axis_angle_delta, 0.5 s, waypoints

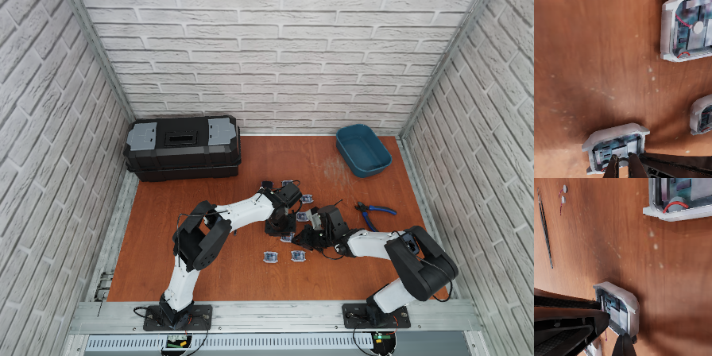R 240 -66 22, 22 71 -67, -8 -67 -73, 0. L 261 -40 30, -2 -30 -95, -8 -95 30, 6. Camera -148 50 987, 56 -2 -83, -1 -100 1

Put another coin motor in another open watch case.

right position: -0.4 -0.4 -1.2; rotation: -0.82 0.57 -0.01 2.7; gripper: 0.0
left position: -0.3 0.5 -2.1; rotation: 0.80 0.58 -0.16 3.1; gripper: 1.9
